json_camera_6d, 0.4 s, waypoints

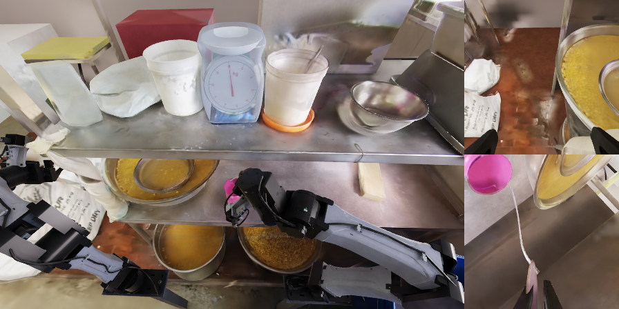R 35 63 589, -28 -34 90, -79 -44 -42, 10. L -607 32 649, 4 -28 96, 100 1 -4, 92. Camera 810, -3 -67 -74
{"right": {"position": [0.035, 0.063, 0.589], "rotation": [-0.540, 0.829, 0.147, -0.793, -0.443, -0.417], "gripper": 0.010}, "left": {"position": [-0.607, 0.032, 0.649], "rotation": [0.001, -0.961, -0.278, 0.999, 0.011, -0.036], "gripper": 0.092}}

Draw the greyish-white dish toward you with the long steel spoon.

{"right": {"position": [0.072, 0.065, 0.583], "rotation": [-0.597, 0.787, 0.154, -0.751, -0.482, -0.451], "gripper": 0.000}, "left": {"position": [-0.607, 0.031, 0.649], "rotation": [0.001, -0.961, -0.278, 0.999, 0.011, -0.037], "gripper": 0.092}}
